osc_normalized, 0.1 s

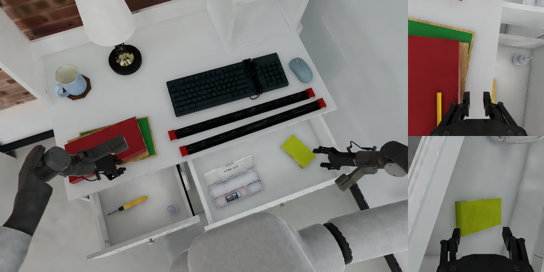R 214 -453 -54, 43 51 -74, 71 31 63, 66. L 398 225 71, 3 -46 -89, -99 -11 2, 21. Camera 105 44 1028, 30 -11 -95, -34 -94 0

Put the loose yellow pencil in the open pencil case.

[0.000, 0.000, 0.000, 0.000, 0.000, 0.000, -0.81, 0.050, 0.088, 0.015, 0.000, 0.000, 0.000, 0.46]
